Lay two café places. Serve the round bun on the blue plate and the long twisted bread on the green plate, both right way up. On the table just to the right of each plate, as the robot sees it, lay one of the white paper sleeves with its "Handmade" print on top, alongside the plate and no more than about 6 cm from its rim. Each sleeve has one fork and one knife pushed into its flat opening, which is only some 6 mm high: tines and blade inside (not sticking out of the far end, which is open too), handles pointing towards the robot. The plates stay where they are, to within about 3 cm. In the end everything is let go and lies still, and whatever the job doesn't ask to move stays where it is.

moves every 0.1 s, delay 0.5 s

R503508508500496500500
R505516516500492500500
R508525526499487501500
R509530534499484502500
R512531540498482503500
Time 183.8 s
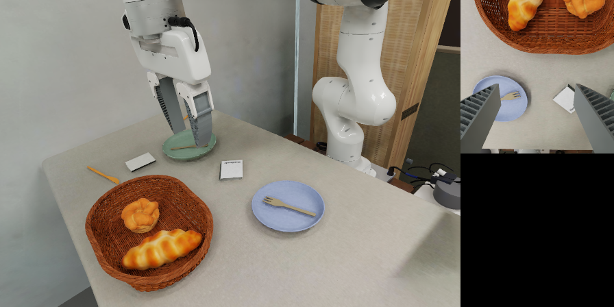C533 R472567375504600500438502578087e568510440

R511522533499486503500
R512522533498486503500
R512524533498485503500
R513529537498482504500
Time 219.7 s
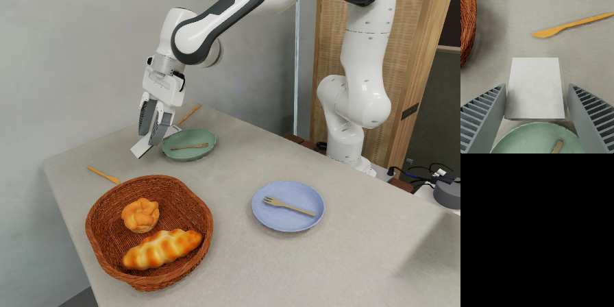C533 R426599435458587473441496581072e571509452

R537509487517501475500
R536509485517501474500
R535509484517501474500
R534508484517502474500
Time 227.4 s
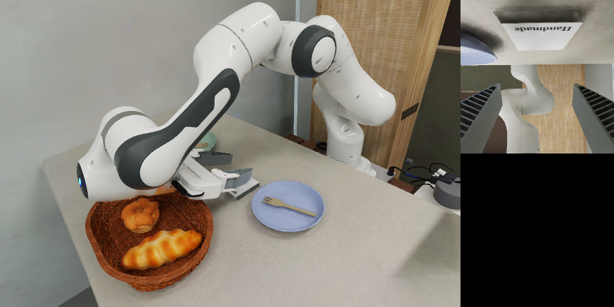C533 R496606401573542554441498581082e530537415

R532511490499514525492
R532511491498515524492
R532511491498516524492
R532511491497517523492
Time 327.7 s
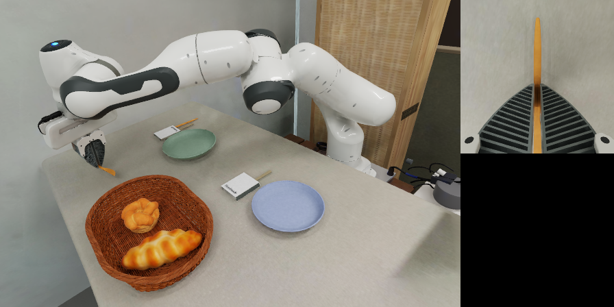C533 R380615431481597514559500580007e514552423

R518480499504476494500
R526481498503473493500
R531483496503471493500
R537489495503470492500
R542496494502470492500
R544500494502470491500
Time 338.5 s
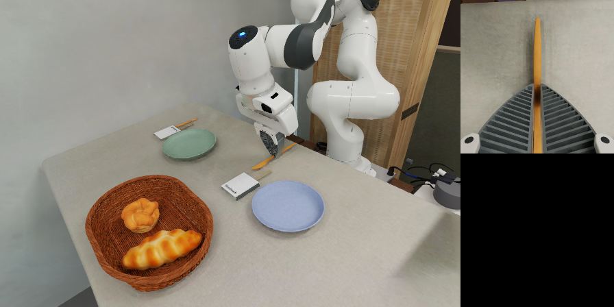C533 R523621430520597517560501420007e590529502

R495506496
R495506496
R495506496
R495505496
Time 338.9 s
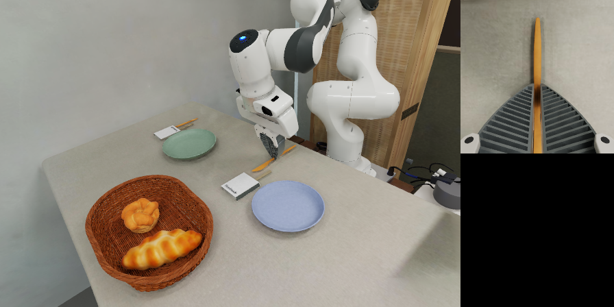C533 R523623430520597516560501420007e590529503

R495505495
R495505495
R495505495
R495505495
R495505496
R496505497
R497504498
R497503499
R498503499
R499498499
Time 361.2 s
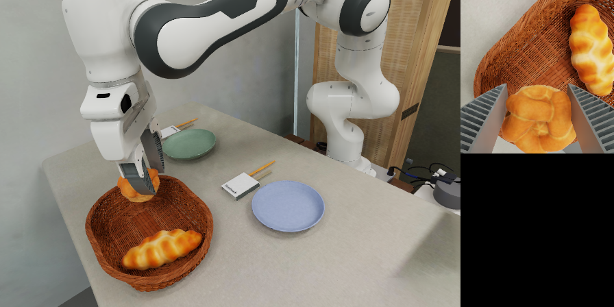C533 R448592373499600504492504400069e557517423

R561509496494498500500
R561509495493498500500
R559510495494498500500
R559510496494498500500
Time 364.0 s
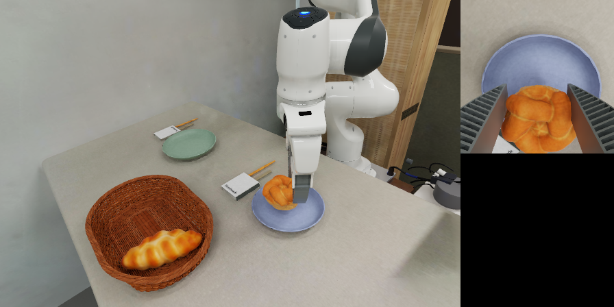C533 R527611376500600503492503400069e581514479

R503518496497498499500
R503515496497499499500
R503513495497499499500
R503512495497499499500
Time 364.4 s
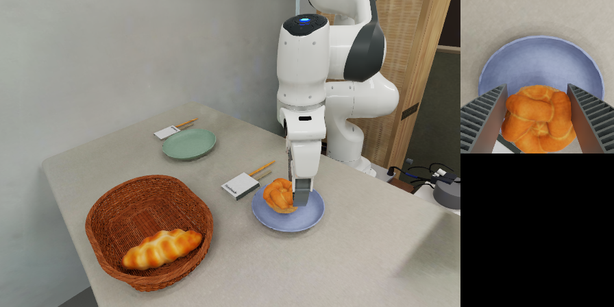C533 R527614376500600502492502400069e581514479

R503512495497499499500
R503512495497499499500
R503512495497499499500
R503511496
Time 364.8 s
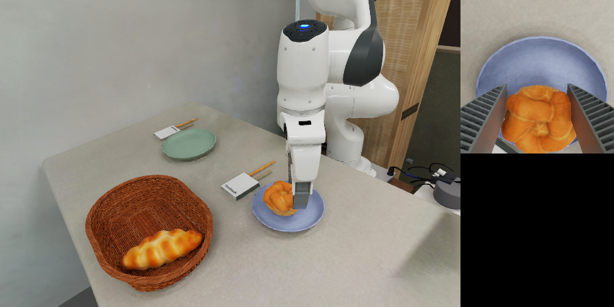C533 R527616376500600503492502400069e580514478

R504507497
R503503497
R503500497
R503500497
R503500497
R503500497
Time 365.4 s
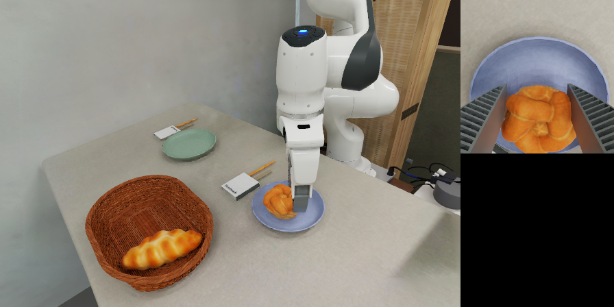C533 R527618375500600501491501400069e580514478

R503500497
R503500498
R503500498
R502500498
R502500499
R502500499
R502499499
R502499499
R502499499
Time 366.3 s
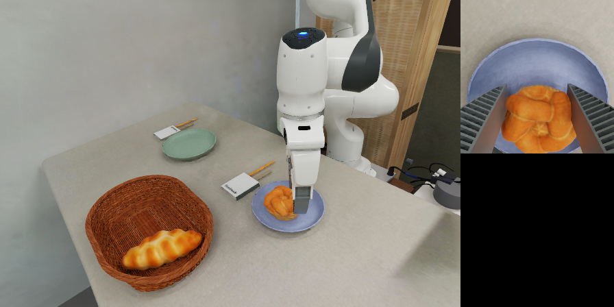C533 R527619375500600500492500400069e580514478

R502499499
R502499499
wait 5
R500499500500499500518
R500499500500499500518
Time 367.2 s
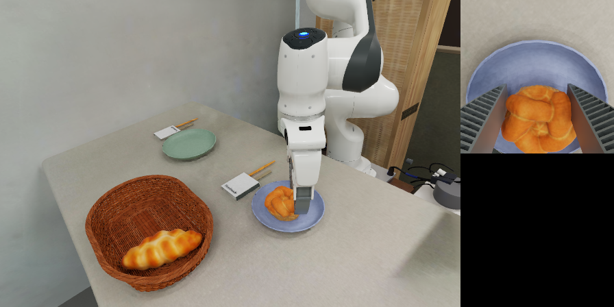C533 R528619375500600500492500400069e580514478

R500499501500499500510
hold
hold
hold
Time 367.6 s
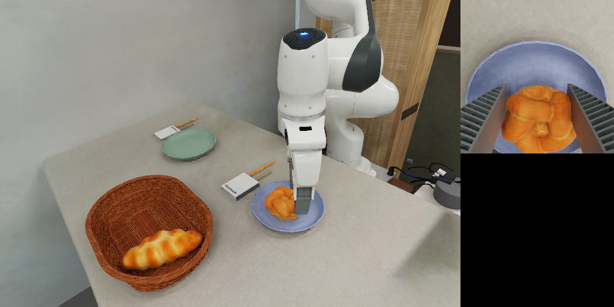C533 R528619374500600500492500400072e579514478

R499486501
R500473501
R498453501
R497437502501498500500
R487431498501496500500
R479433494502494499500
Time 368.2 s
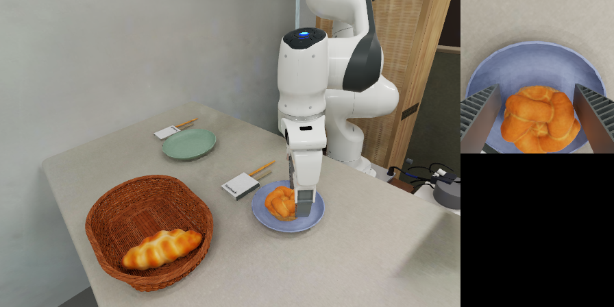C533 R528619374500600500493500400086e579514479

R470454490503494498500
R464474486504494498500
R461491483505495497500
R459500482505495497500
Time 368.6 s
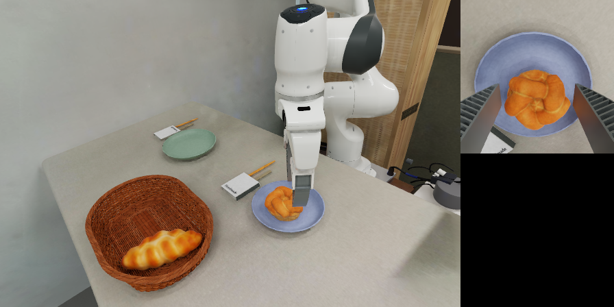C533 R525607374499600498494498400086e580515481

R457502479505495497500
R457501477504495497500
R455500475503496498500
R454500474502496498500
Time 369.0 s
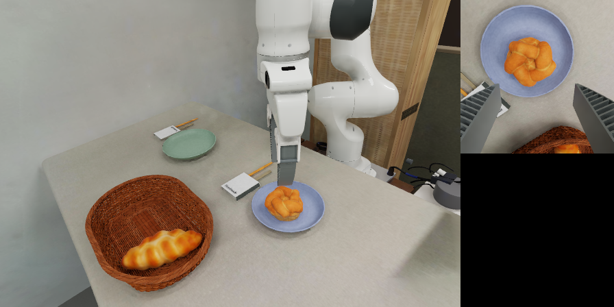C533 R516592372497600495501495400086e578514479

R454500473502496499500
R453501473502495499500
R452501472502495499500
R453501472502495499500
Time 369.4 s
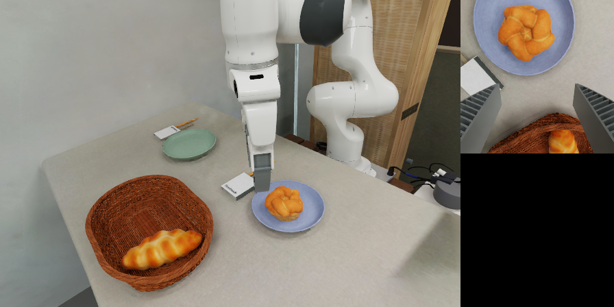C533 R503592369499600498506498400086e574511468

R452502472502495499500
R451502472502495499500
R451503474502495499500
R450504476503495499500
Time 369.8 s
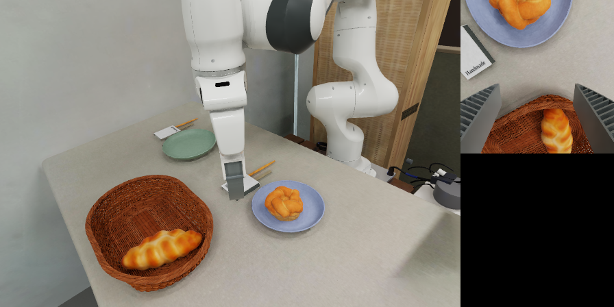C533 R490592365499600498511498401086e571510455

R451506477503495499500
R453507479504495498500
R459516480504495497500
R465522482504495497500
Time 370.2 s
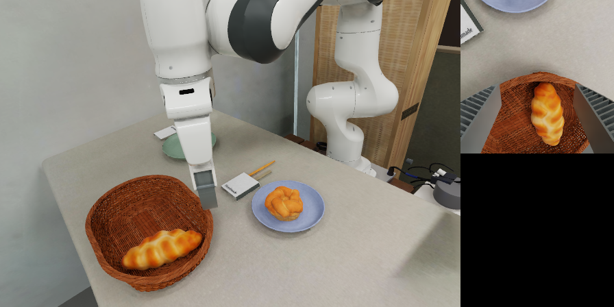C533 R476591359499600497516498401086e567510440

R472527484503495497500
R479527486503496496500
R486523487502497496500
R491520489501498496500
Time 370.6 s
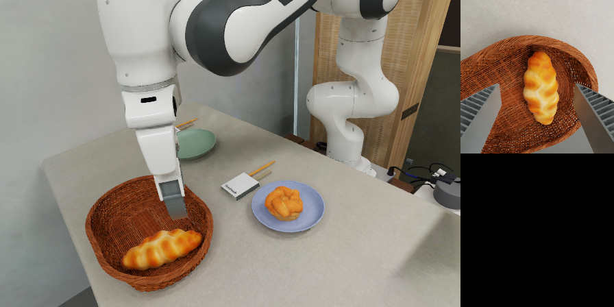C533 R462591354497600497521498402086e562514426

R496518490500498495500
R499518491500498495500
R500518492500498495500
R501518492500499496500
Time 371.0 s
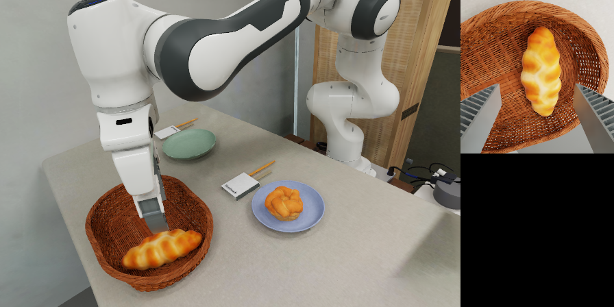C533 R453596351496600500525501403086e557519416

R501519492499499496500
R500518492499499496500
R500516492499499496500
R500514492499499497500
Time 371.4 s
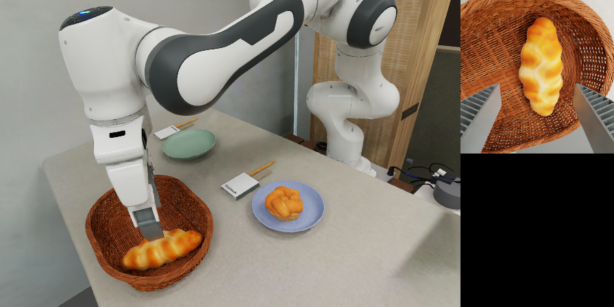C533 R450600350497600500527501404086e555522413

R500512491498500497500
R500511491498500497500
R500510491498500497500
R500510491498500497500
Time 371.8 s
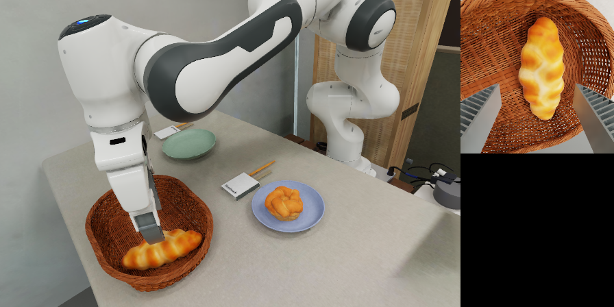C533 R450602351497600501528502404086e555522412

R501510491498500497500
R501511491498500497500
R501511491498500497500
R501511491498500497500
R501511491498500497500
R501511491498500497500
R499509493
R498506495
R498503497
R499500498
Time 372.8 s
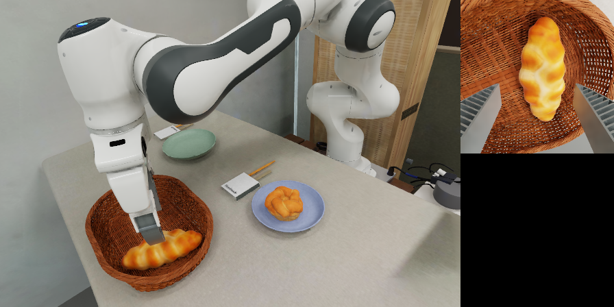C533 R450603350498600501528502404086e554523412

R500499498
R501499499
hold
hold
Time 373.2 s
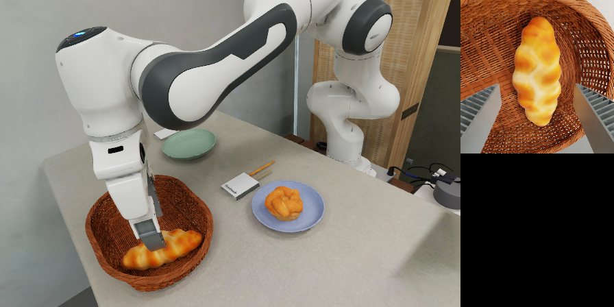C533 R450605349500600500528500404086e553524411

hold
R501509499
R501518499
R501525499
R501529500
R501529501
R502528502
R503526502
R503524502
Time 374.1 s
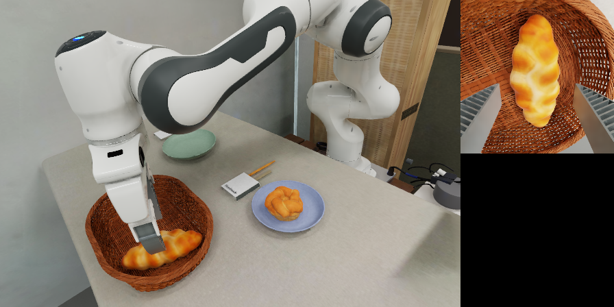C533 R450607348500600500528500404086e552524410

R503516501
R503510501
R503504501
R503502501
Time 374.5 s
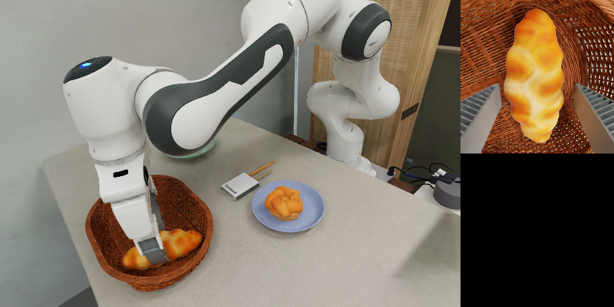C533 R449615348500600500528500404086e552526409

R503501501499499500495
R504501501499499500495
R504501501500500500495
R504501501500500500495
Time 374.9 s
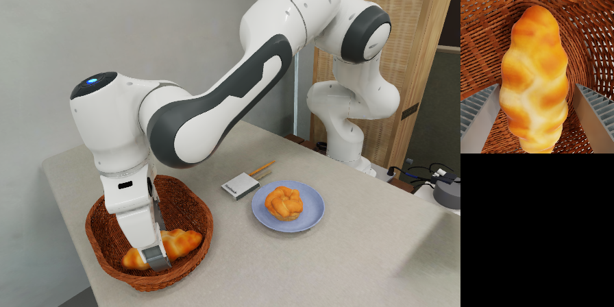C533 R449620348500600501528500404086e551526408

R504500501500500500495
R504500502500500500495
R504500502500500500495
R504500502500500500495
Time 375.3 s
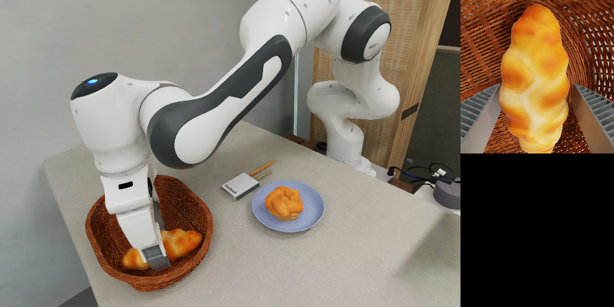C533 R449620348500600500528500404081e551526408

R504500502500500500495
R504500502500500500495
R504500502500500500495
R504500502500500500495
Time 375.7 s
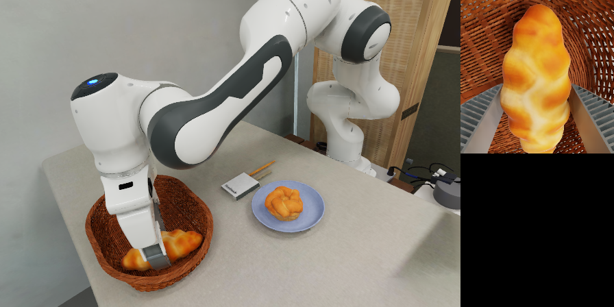C533 R449620348500600500528500404074e551526408

R504499502500500500495
R503499501500500500495
R503499501500500500495
R502500501500500500495
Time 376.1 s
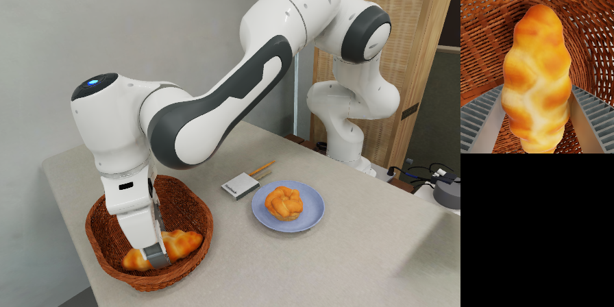C533 R449620348500600500528500404068e551526408

R501488501500500500508
R500476501
R500458501
R500442502
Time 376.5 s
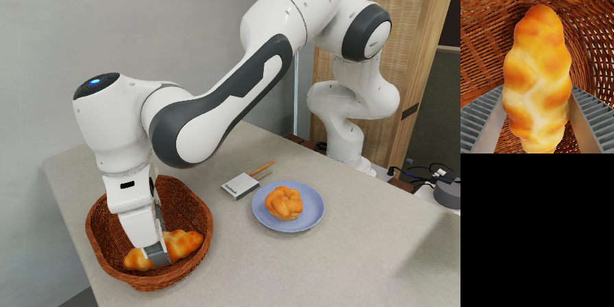C533 R450620348500600500528500404066e552526408

R501443503
R500451504
R499470505503502499500
R498485505504503499500
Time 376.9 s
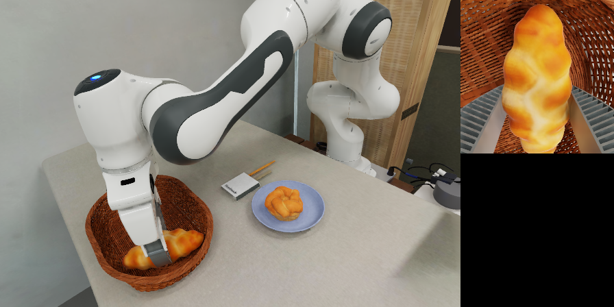C533 R450618348500600498528498404066e552525410

R498495504505503499500
R498498504505503499500
R497498503504503499500
R496498503504503499500
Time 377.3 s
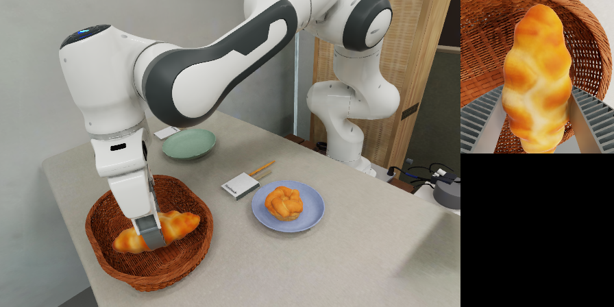C533 R450603347500600496530497405066e553523413

R496497503504503500500
R496497503504503500500
R496497503504503500500
R497497503504503499500
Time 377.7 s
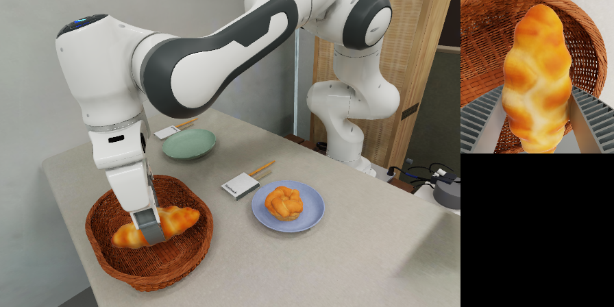C533 R451601348500600497530497405066e553522413

R497497503504503499500
R496498501503502500500
R495499501503502500500
R495500501503502500500
R495500501503502500500
R495499501503502500500
R495499501502502500500
R496499500
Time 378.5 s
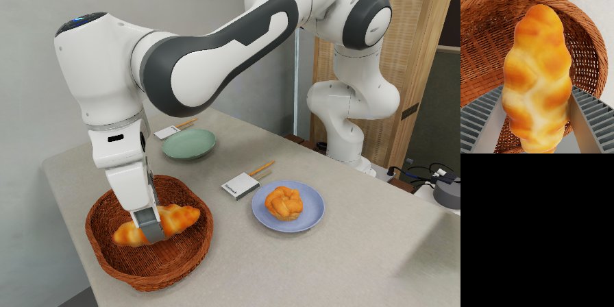C533 R451601348500600498530498405066e553522413

R497500500
R498499500
R498499500
R498499500
R497499500
R497499500
